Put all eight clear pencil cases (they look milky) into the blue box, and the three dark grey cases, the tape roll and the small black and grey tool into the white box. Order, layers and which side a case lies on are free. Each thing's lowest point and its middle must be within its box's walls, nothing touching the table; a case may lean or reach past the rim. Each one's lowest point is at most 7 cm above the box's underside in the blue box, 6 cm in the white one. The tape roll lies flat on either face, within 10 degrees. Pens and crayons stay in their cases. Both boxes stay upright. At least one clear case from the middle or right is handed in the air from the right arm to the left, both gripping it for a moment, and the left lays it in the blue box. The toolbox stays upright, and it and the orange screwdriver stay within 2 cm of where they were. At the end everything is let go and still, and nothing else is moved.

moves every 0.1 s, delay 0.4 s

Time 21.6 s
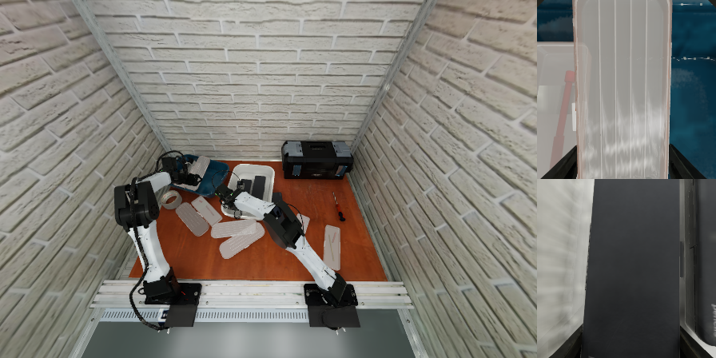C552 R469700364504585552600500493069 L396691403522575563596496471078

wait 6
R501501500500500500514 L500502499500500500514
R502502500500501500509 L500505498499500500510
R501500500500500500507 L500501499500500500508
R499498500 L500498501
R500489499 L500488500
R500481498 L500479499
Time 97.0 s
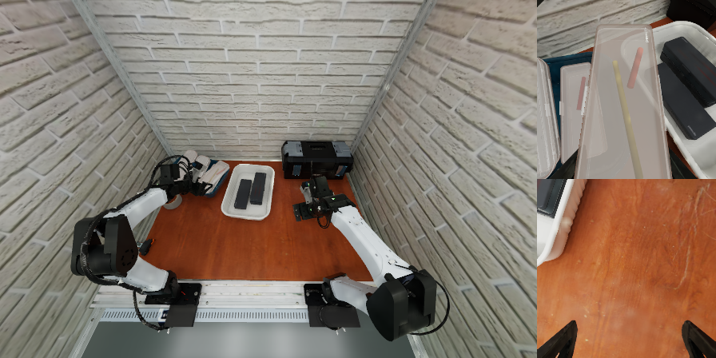C552 R548665334486590541596503526093 L427663377541561567587496450068

R504498503503500502500 L489557502497493503490
R504497503502501503500 L491552496498495503490
R504498503502502503500 L492545495498495503490
R503498502502502502500 L492528498500495503490
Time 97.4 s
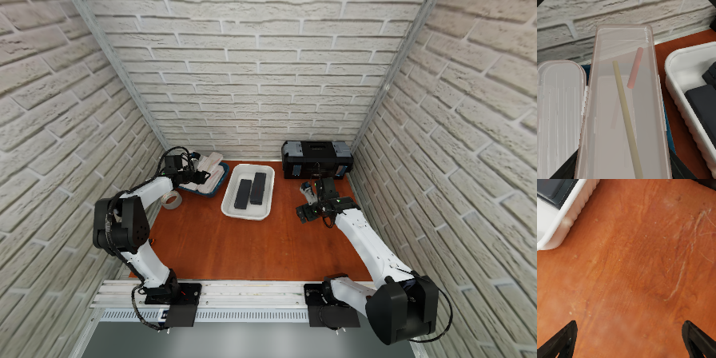C552 R549665335482588543591498541093 L419668392530562573593497464068

R501499501 L492517499500495503490
L492512498500495503490
L492514495498495503490
L492515494497495503490
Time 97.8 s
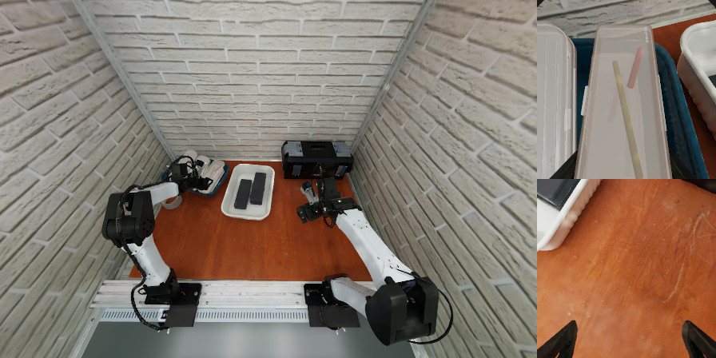C552 R550665336481587545591499541093 L419682392529563572594496465068

L492517493496495502490
L494515493497496502490
L496510496498497501490
L497505498
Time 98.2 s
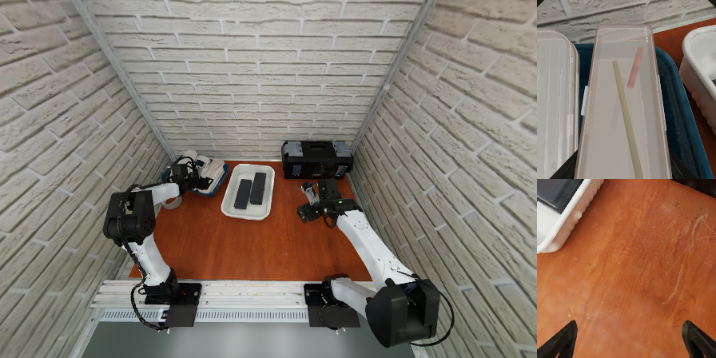C552 R550664336481587546591499541093 L418681394529561574594497466068

hold
hold
hold
hold
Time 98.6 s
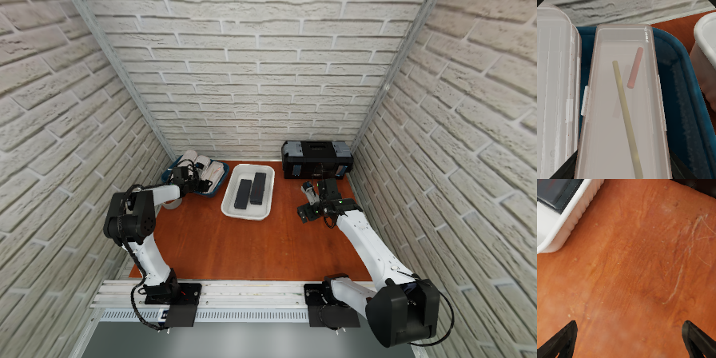C552 R550664336481587546591499541093 L417684392525564573595498469068

L501504498499501500514
L501507497498501500511
L501503499499501500510
L501500499
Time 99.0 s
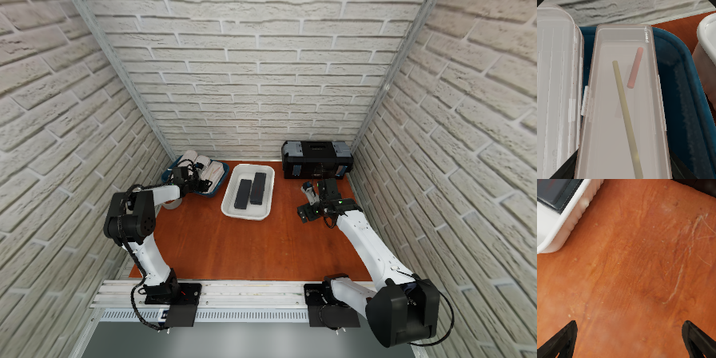C552 R550664336481587546592499540093 L416684392524564573595498470068

L501489499
L501479498
L500461496
L498441496
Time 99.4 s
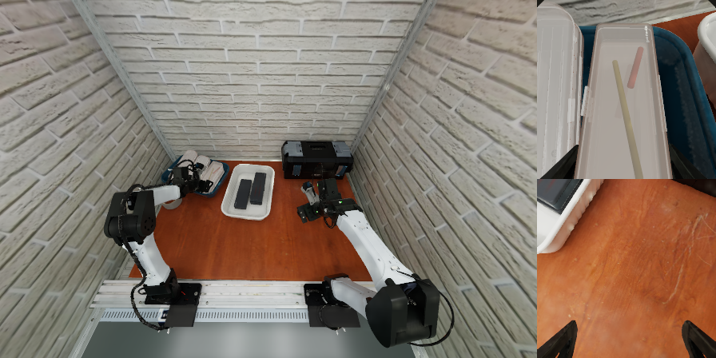C552 R550664336481587546592499540093 L416685392524564573595498470079

L489437483500495499500
L479443470499490499500
L467469450494479497500
L460493437490470495500
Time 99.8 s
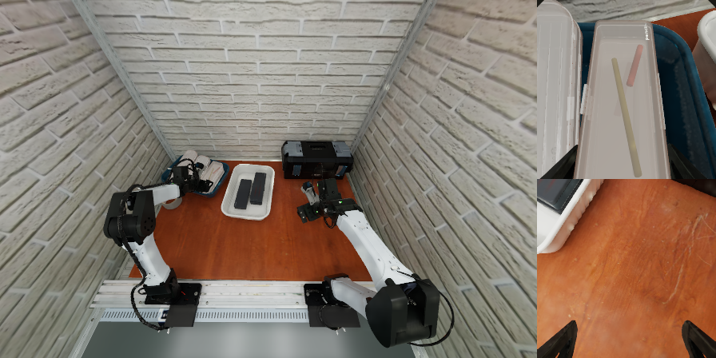C552 R550664336481587546592499540093 L416681392524566571595497470079

L457513428487463493515
L456517426486458492515
L455514427488456492508
L455512427489455493500
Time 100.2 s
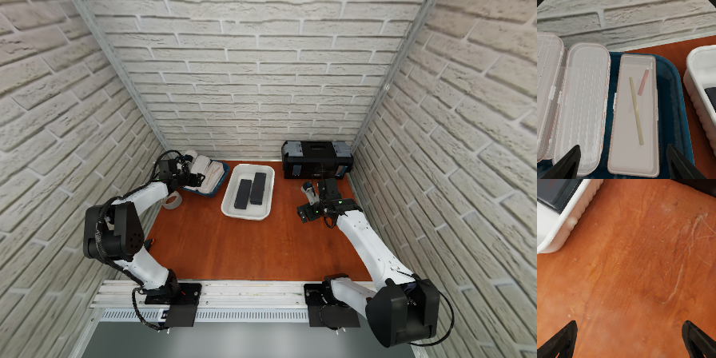C552 R550664336481587546592499540093 L410666384516563576598497481079

L455512426489454493500
L456514425488454493500
L457516423487455493500
L459517421486455493500
